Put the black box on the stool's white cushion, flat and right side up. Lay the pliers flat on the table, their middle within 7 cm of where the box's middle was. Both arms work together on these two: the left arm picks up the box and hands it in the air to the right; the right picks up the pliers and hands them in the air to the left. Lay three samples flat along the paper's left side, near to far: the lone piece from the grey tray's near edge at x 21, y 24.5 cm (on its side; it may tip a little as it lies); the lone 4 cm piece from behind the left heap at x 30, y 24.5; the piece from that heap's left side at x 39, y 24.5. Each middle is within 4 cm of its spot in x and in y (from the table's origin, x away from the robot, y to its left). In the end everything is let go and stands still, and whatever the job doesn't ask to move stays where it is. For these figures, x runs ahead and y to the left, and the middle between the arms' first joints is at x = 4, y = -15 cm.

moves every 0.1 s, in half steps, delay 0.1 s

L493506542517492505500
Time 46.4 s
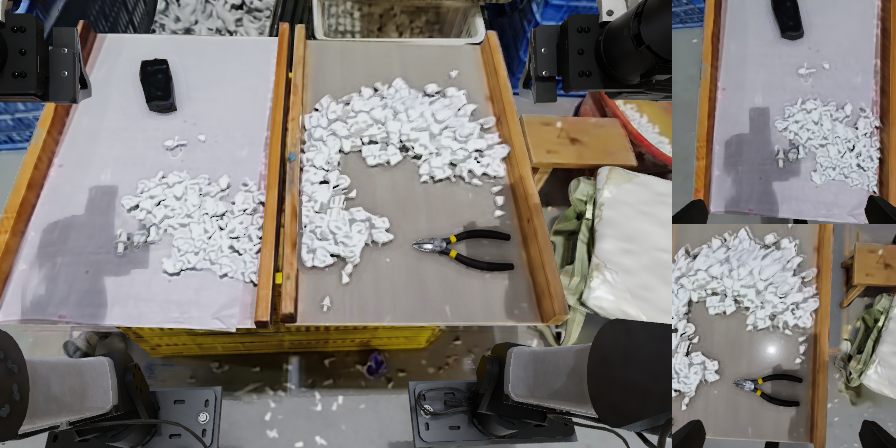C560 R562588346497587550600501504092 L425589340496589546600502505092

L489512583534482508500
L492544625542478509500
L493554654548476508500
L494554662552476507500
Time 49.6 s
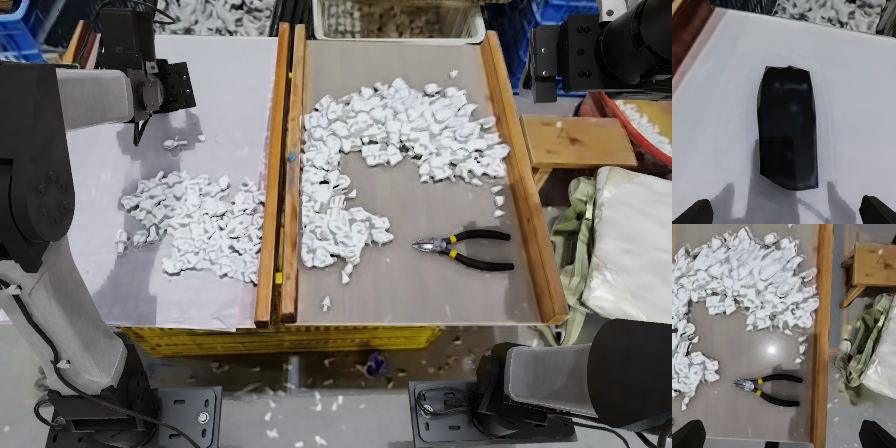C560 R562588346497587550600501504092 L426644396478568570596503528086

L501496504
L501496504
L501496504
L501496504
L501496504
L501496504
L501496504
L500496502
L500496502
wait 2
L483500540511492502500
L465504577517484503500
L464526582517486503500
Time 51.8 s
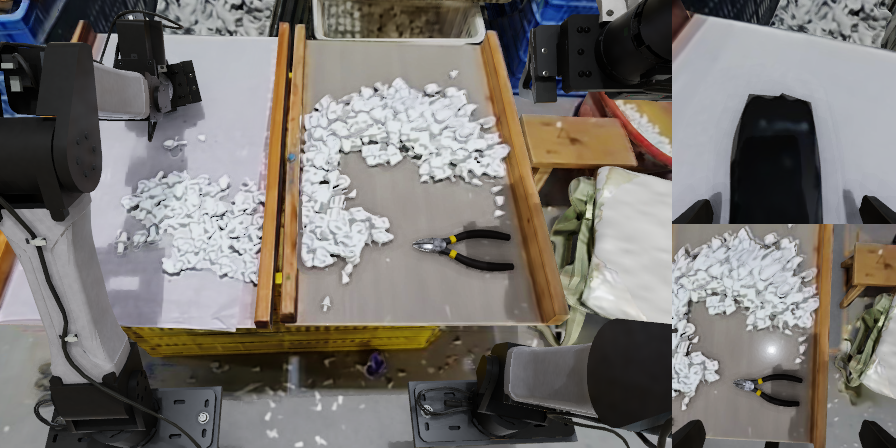C560 R562588346497587550600501504092 L424654410477564574596501529086

L498534478490498500500
L496534478490496500500
L496534478490496500500
L496532478490496500500
L496534478490496500500
L496532478490496500500
L496534478490496500500
L496532478490496500500
L496534478490496500500
L496534478490496500500
L496532478490496500500
L496534478490496500500
L491536481494496499500
L485540484496494501500
L487548484496494501500
L487556482494494501500
L488554480490494500500
L488546478490494500500
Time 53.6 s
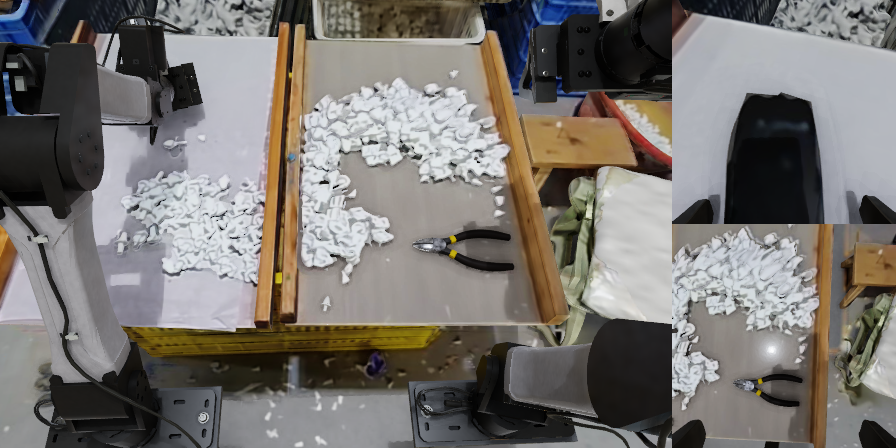C560 R562588346497587550600501504092 L424656410477563574596501529086

L488536480492494501460
L486532480492494501460
L488534480492494501460
L488534480492494501460
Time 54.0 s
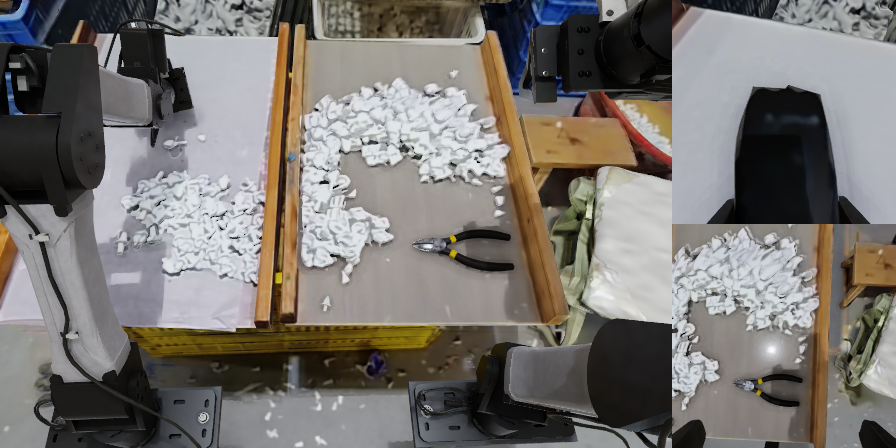C560 R562588346497587550600501504092 L424657410477563574596501529053

L488534480492494501460
L488534480492494501460
L490470479498494500490
L493408481504494501490
L497368482509494503490
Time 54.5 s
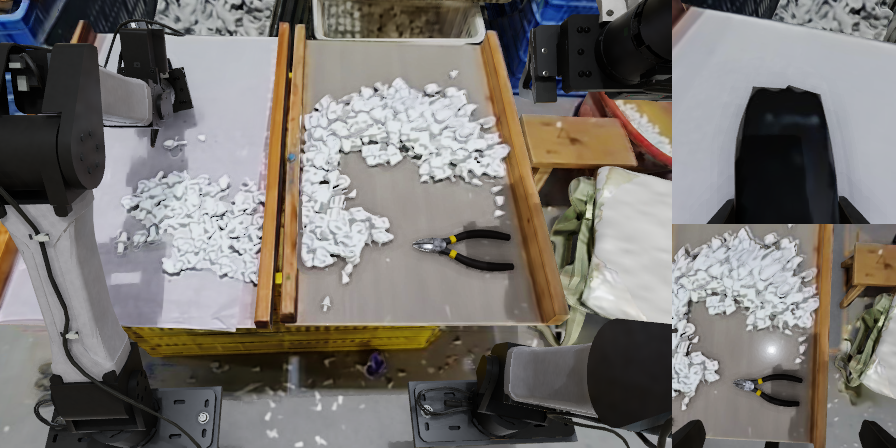C560 R562588346497587550600501504092 L424657409477564573596501529053

L500330488514494501490
L501336496516494501490
L497362496514494501490
L497408496511494502490
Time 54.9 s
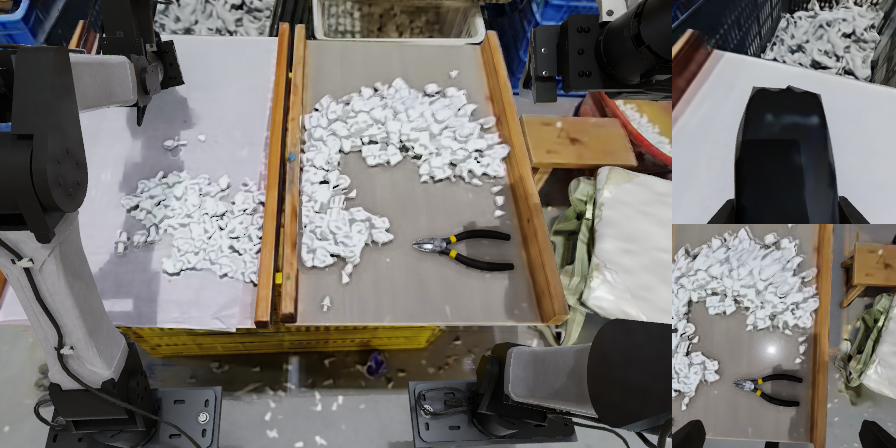C560 R562588346497587550600501504092 L424639409476560577596500529053

L497440494506494501490
L497514482490496500490
L499572470475496498490
L499568472479496498490
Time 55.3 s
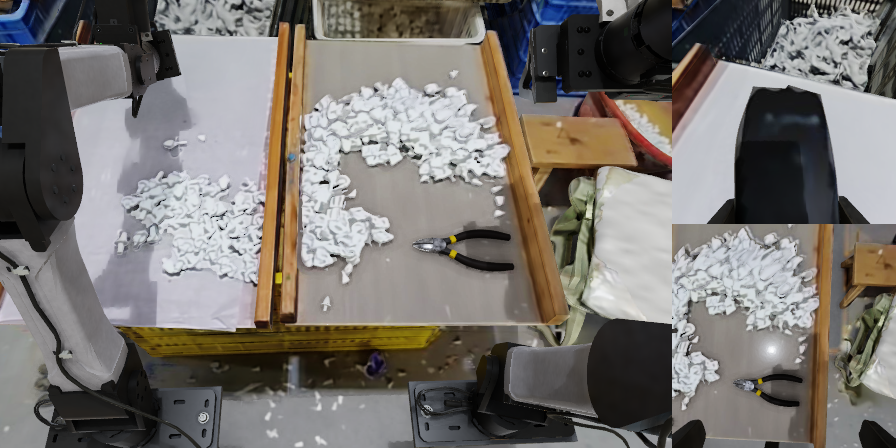C560 R562588346497587550600501504092 L424637408476560576596500529053

L498560476482496499490
L498542478486496499490
L498518486492496499490
L498512488494496499490
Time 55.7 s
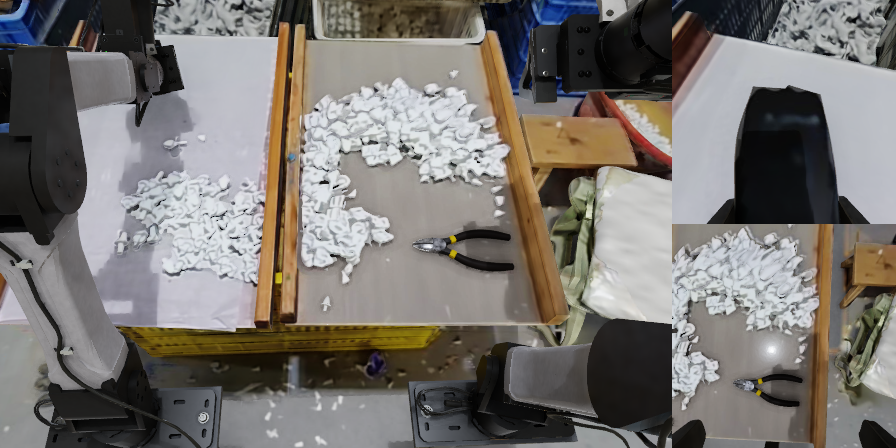C560 R562588346497587550600501504092 L424643406477565572596502529053

L498512488494496499490
L498512488494496499490
L498512488494496499490
L498512488494496499490
L498510490
L499506492
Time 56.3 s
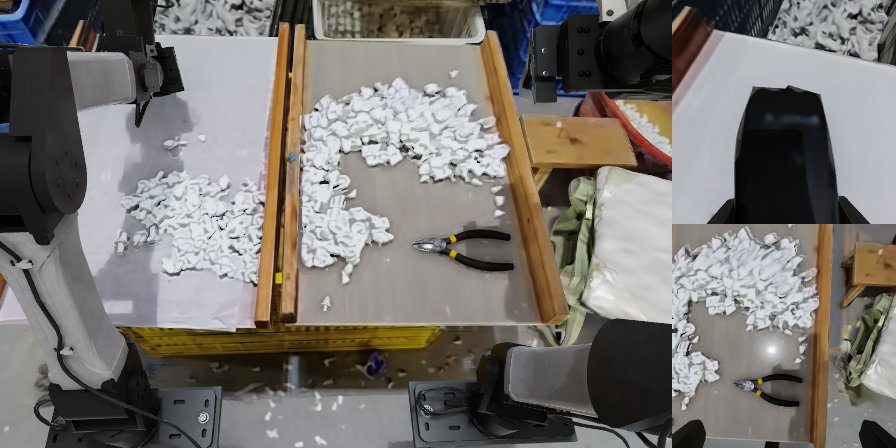C560 R562588346497587550600501504092 L424644405477566571596502529053

L497504494
L497502496
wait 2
R492512503496516501500 L535446492518512501490
R487522504490530502500 L574392485537528502490
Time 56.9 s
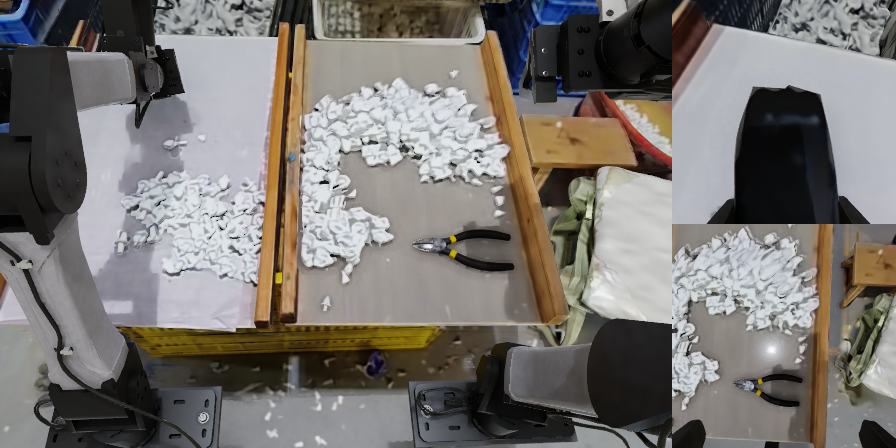C560 R561588346498587550600501503092 L424645405477567570595502530053

R471536509485540505500 L617386459541542501490
R464546513483548505500 L646372453547554500490
R455558512479552508500 L657388447544560498490
R449564511477554508500 L653418436534560498490
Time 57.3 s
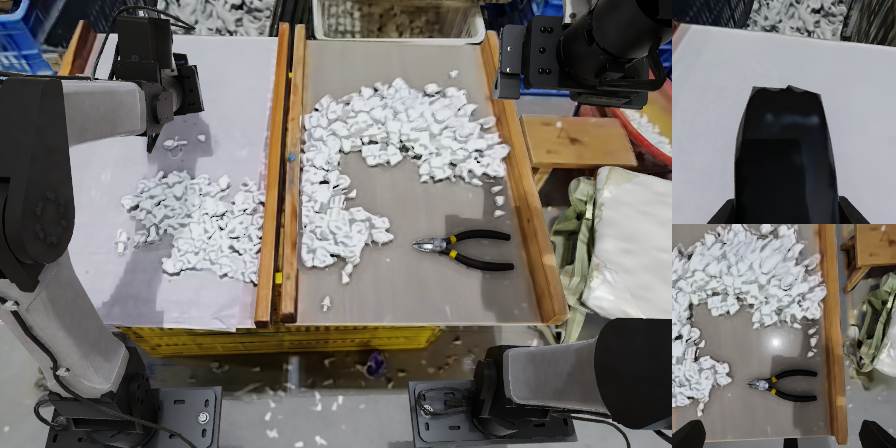C560 R553594348502591542599503488092 L442639392491561579599500511053

R448566503471556507500 L650438428528558499490
R448568491466556504500 L649440424528556497490
R446560493468554504500 L649434424530556495490
R444546496472554505500 L649430424531556492490
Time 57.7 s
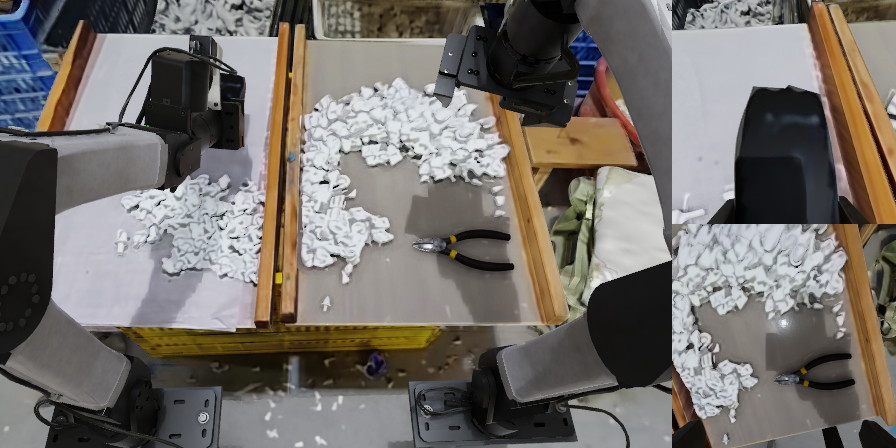C560 R544603350505595530595504470092 L461639379510560580599500488053

R440540495473552507500 L647428423531556492490
R434540496472550511500 L648432421531556490490
R433546490467548510495 L646434417529554491490
R430550486465546510495 L644434417528552489490
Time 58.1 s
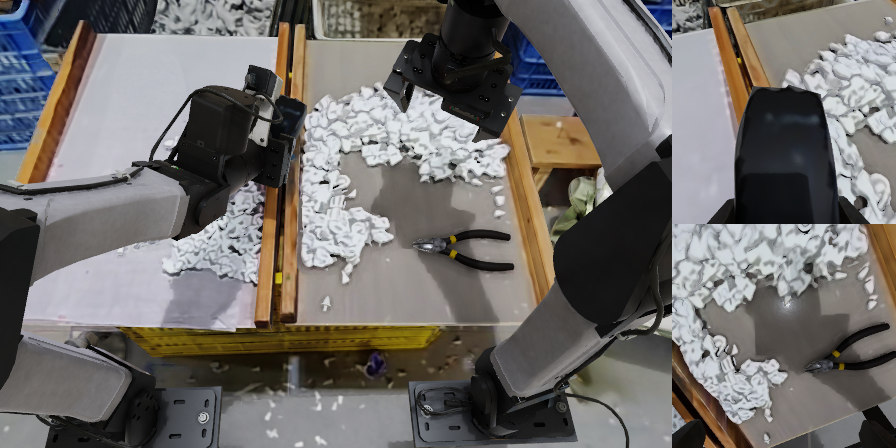C560 R533611353507598518587503450091 L483637364531555577593500463053

R436546483467542510500 L638432418528550489490
R444538482469538508500 L632432421528548489490
R458526481472530505500 L608444436525538489490
R468520481476522502500 L587454452521530492490
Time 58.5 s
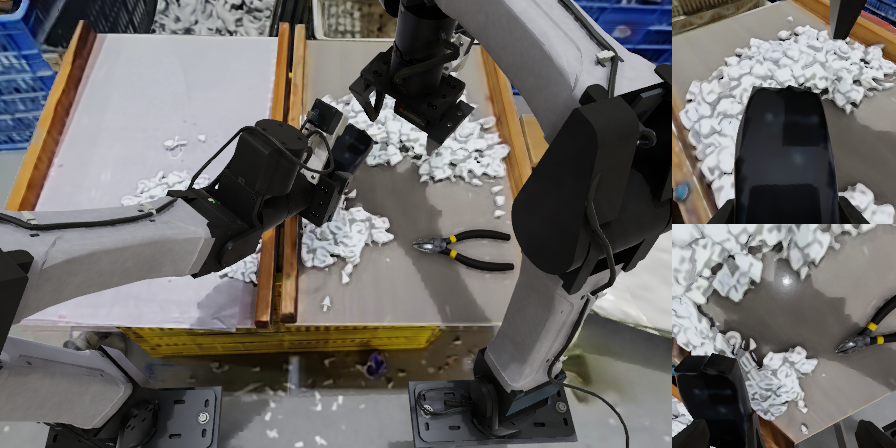C560 R522620356504600505575500434088 L506635348553552567578501438053

R483510475480512500500 L549460479519516491490
R495502470484504499500 L522464500517508493490
R497506484490502500500 L503496504506504499490
R496512499496500503500 L495528497495504507490
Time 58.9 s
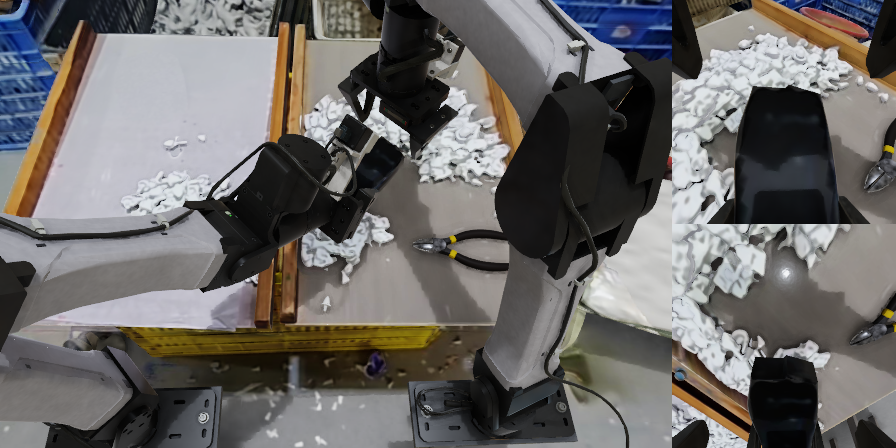C560 R520622356503600503573499431088 L511634344557550565575501433053

R496512499 L497528494495504507490
R495512497 L499518494497504505490
R496512491492500501500 L499504496
R498512486490500500500 L502496500
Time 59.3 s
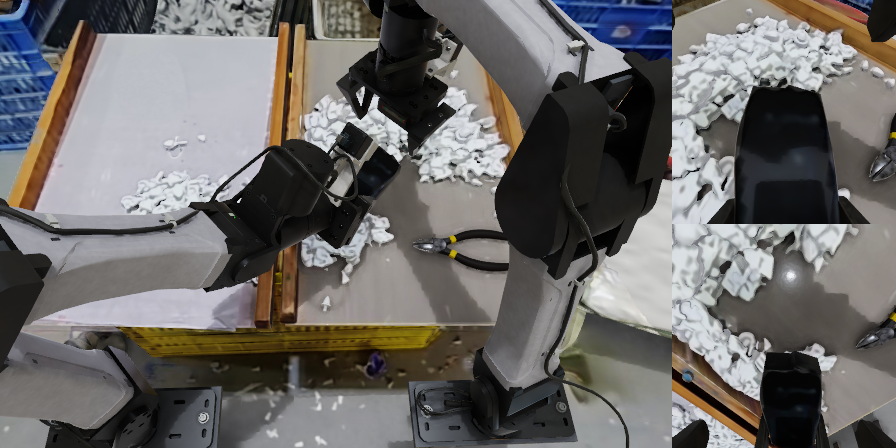C560 R520622358502600505573502431088 L510638343555554563575501433053

R499512486490500500500 L504494499
R499512486490500500500 L504494499
R499512486490500500500 L502494500
R499512486490500500500 L502494500
R499512486490500500500 L504494499
R501512486490500500500 L502494500
R501510486492500499500 L502494500
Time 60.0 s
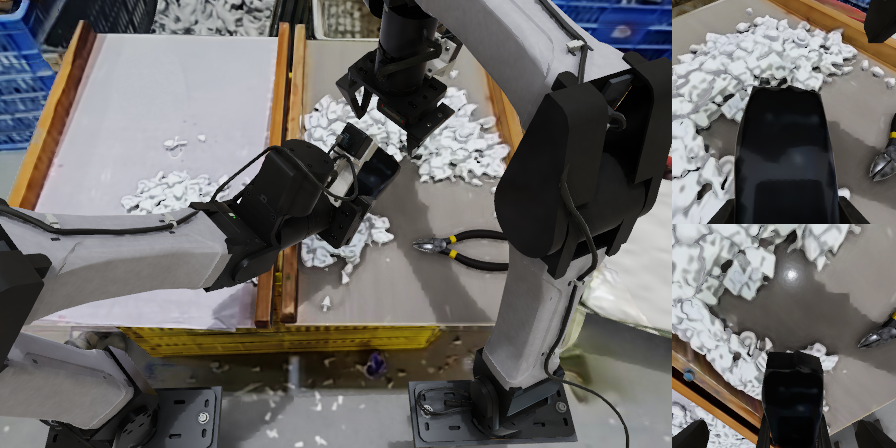C560 R519622358502600504573502431088 L510638343555554563575501433053

R502506487494500499500 L504494499
R502502489 L502494500
R503502491 L502494500
R503502491 L502494500
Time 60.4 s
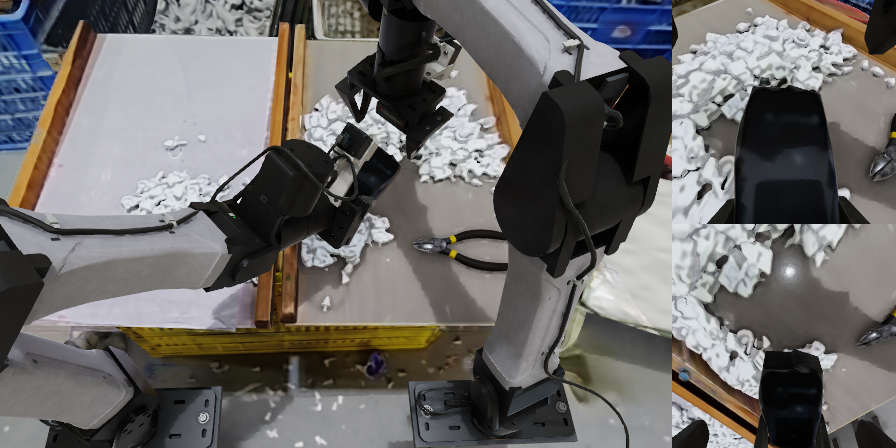C560 R519623357501600503573501431088 L510638343555554563575501433053

R503502491 L502494500
R503500491 L502494500
R503500491 L502494500
R503500491 L504494499
R503500491 L504492499
R503500491 L504492501
R505500493 L504490501
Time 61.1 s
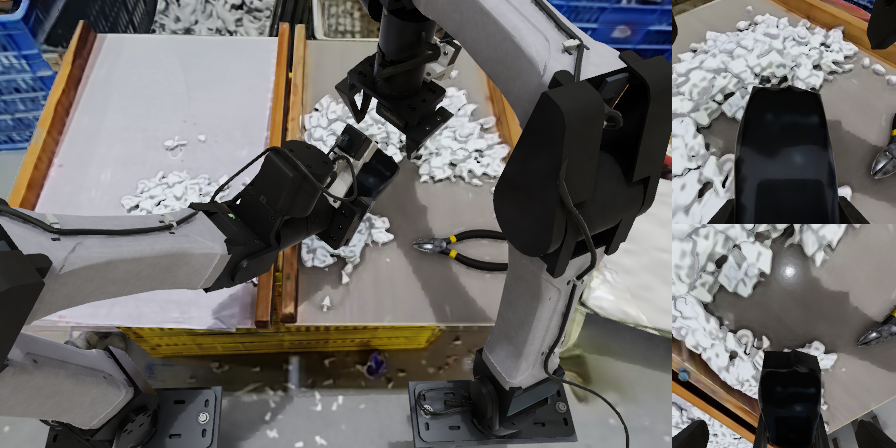C560 R519623357501600503573501431088 L510638343555555563574502433053

R505500493 L506490501
R503500493 L506492499
R503500491 L506492499
R490516490497496507500 L506490499
R477532488497494515500 L506490499
R474546488497494519500 L506490499
R473540499504494520500 L506490499
R477528506511496516500 L506490499
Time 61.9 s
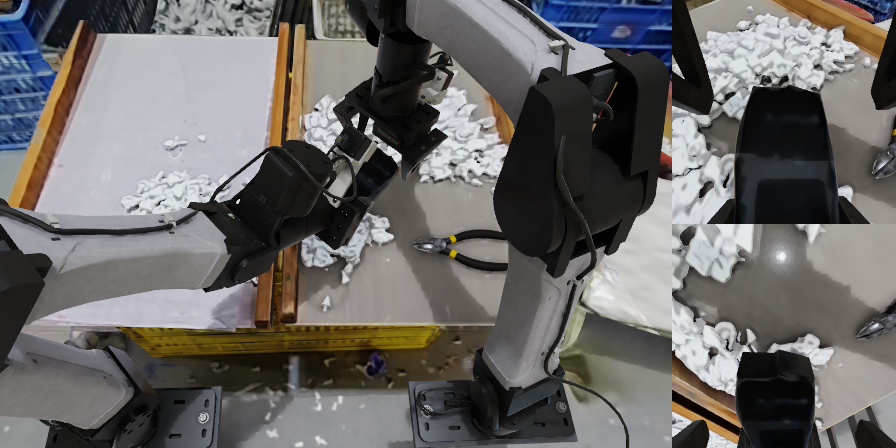C560 R518633352498600493573497432088 L510638343555555563574502433053

R478518512516496511500 L506490499
R482514513516498507500 L506490501
R484512513516498507500 L504492501
R487498508513498506500 L504492501
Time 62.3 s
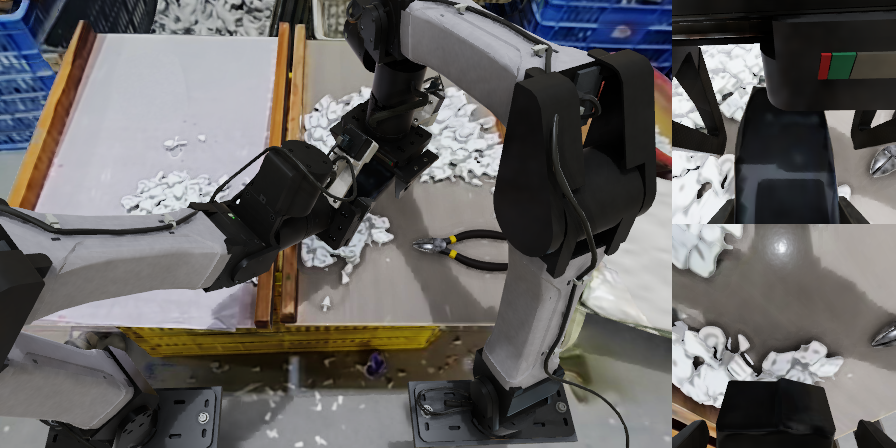C560 R517640351497600492573497432088 L510638343556555562574502433053

R491486506511498506500 L502492502
R492486510509498504460 L502490502
R496494511506498501460 L502492502
R496494511506498501460 L502492502
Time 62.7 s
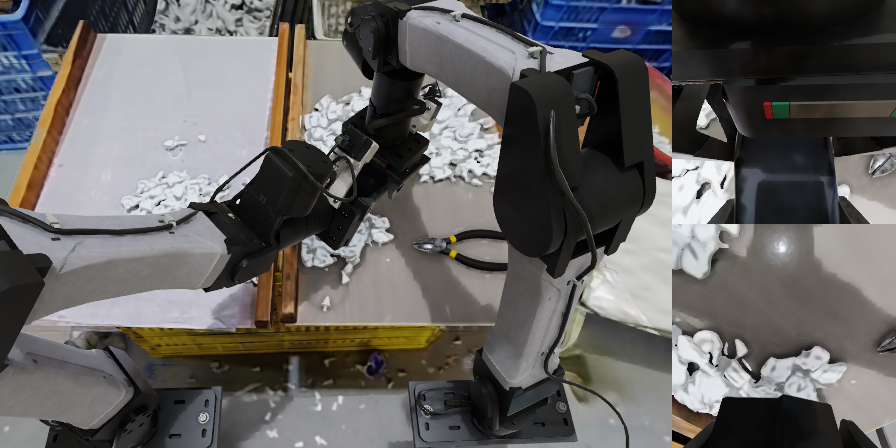C560 R517642351496600492573497432062 L510638343556555562573502432053

R497494509506498501460 L501492504
R497494509506500501460 L501492504
R497494509506500501460 L501492504
R497494509506498501490 L501492504
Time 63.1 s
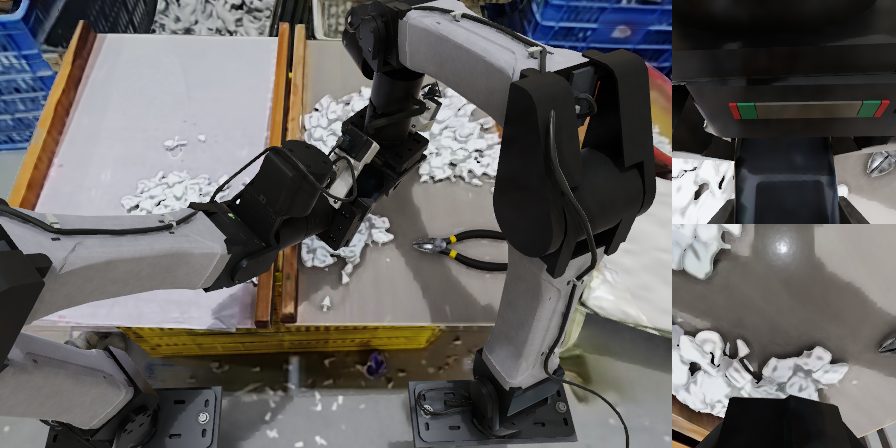C560 R517642351496600493573498432057 L510638343557555562573501432053

R497494509506498501490 L501492504
R497494509506498501490 L501492504
R497494509506498501490 L501492504
R497494509506500501490 L501492504
R497494509 L501492504
R497494509506498501490 L501492504
R497494509506498501490 L501492504
R497494509506498501490 L501492504
R497494509506498501490 L501492504504500497532
R497494509506500501490 L502492502504500497532
R497494509 L502494502502500498526
R497494507 L495508497
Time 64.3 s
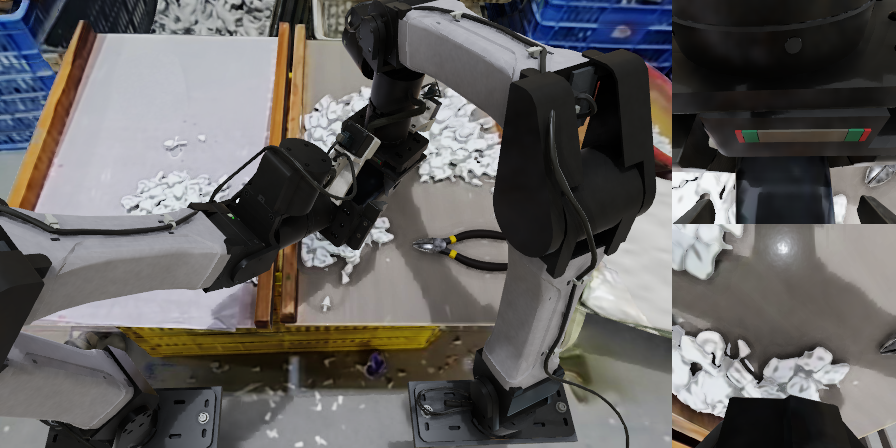C560 R516642352496600493573498432057 L511636344558551564573501432083

R499494506 L493518493495500507500
R499494504 L493520493493500507500
R549478499506474499490 L458520457485500517500
R600462492506452497490 L422520418476500527500
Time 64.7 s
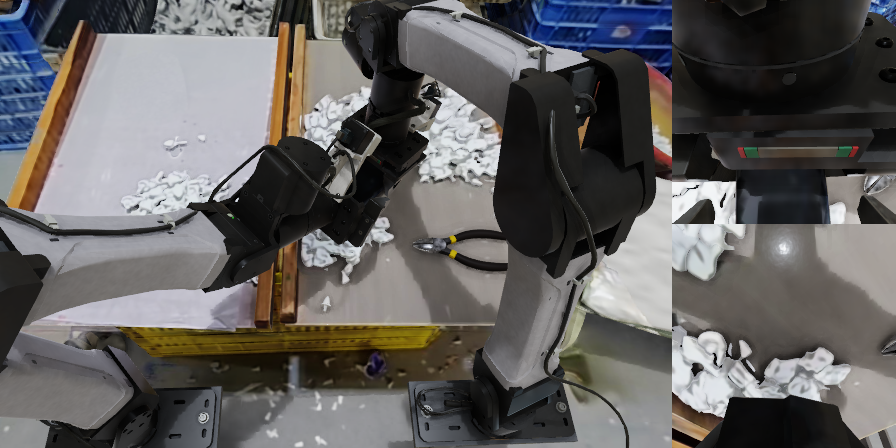C560 R517643351496600493575498434057 L511634344559548564573501432083

R651458491503436495490 L383526381464508537505
R681454490501428496490 L360548363452514547505
R686464483497422494490 L356556365442518553505
R681476476493420493490 L358556367439520554500
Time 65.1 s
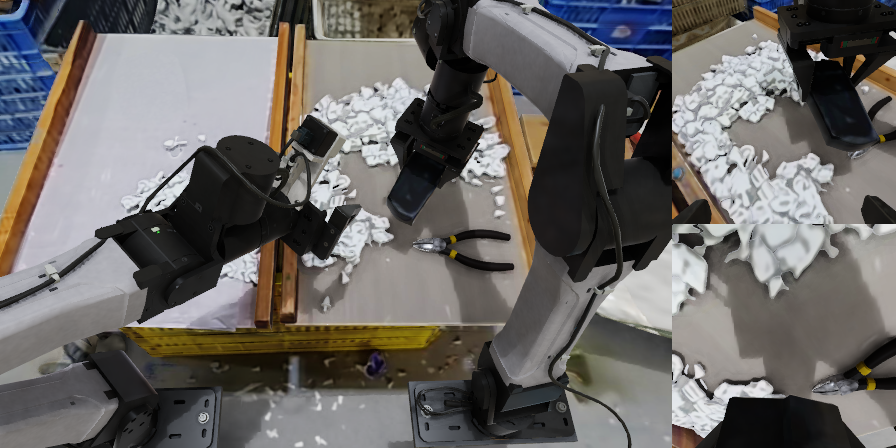C560 R538640353496600493587500450057 L498623333558551564573503431088

R676480485491420494490 L389544390445518544500
R674482495493420493490 L419520413457514532500
R675488503493420493490 L456524439467512522500
R676498507493422493490 L480528459474508515500
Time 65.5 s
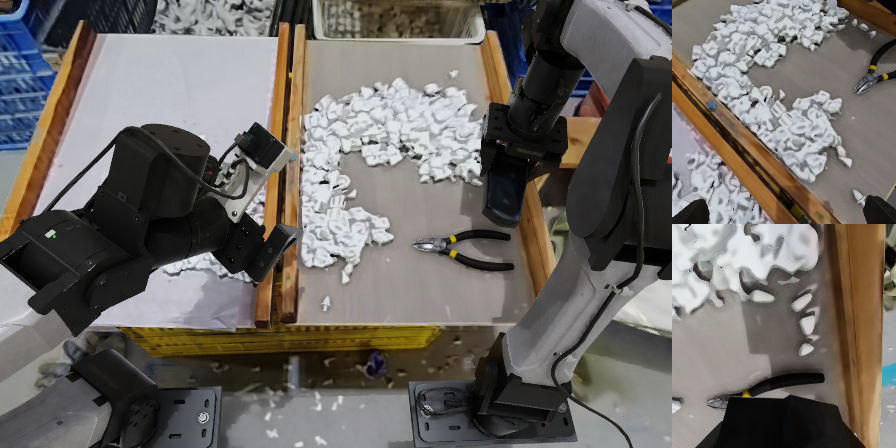C560 R570639354499600491598499481057 L481622324551566556571505430090

R681514510494422491490 L495538474477506510500
R684522518498424488490 L501542486481502509500
R682534520500424488490 L501542486481502509500
R683540526502424487490 L499536486483502507500
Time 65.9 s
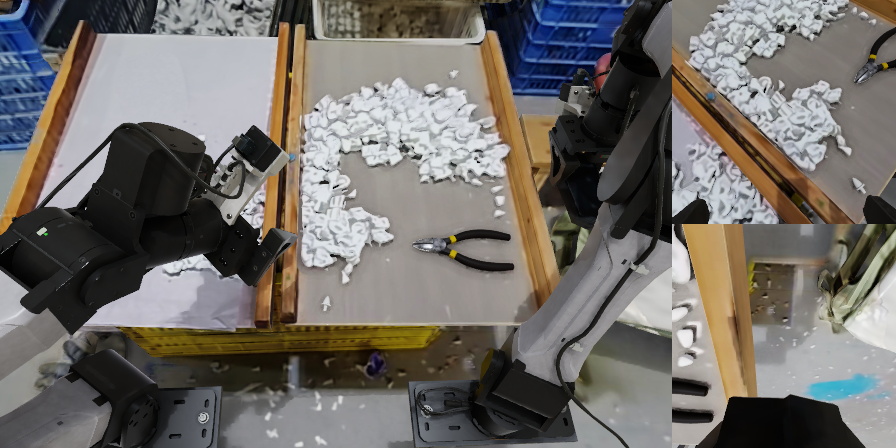C560 R594644354502599489600499507057 L481622324550567554570505429090

R679550525500426488490 L495536483483500507500
R677558523498426486490 L494534481483500507500
R672568520498428486490 L494534481483500507500
R667572515496430489490 L493536481483500507500
